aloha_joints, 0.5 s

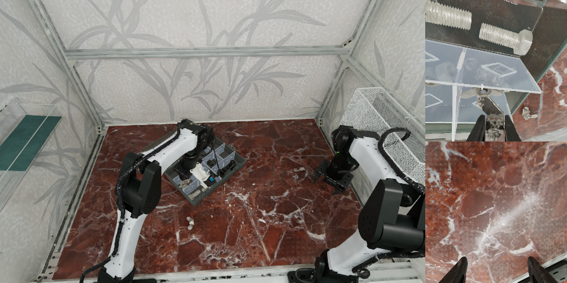R joints -15 91 75 -74 0 30, 266 -373 123, -1 2 -100, -70 -72 0, 59. L joints -32 128 112 -81 -14 91, 366 127 76, 2 28 -96, -84 53 14, 17. Camera -120 36 816, 67 -3 -74, -5 -100 0
[-0.565, 2.236, 1.958, -1.421, -0.245, 1.581, 0.18, -0.254, 1.592, 1.301, -1.293, -0.007, 0.522, 0.64]

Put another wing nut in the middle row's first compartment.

[-0.589, 2.218, 1.858, -1.347, -0.261, 1.565, 0.00, -0.254, 1.592, 1.301, -1.293, -0.007, 0.522, 0.65]
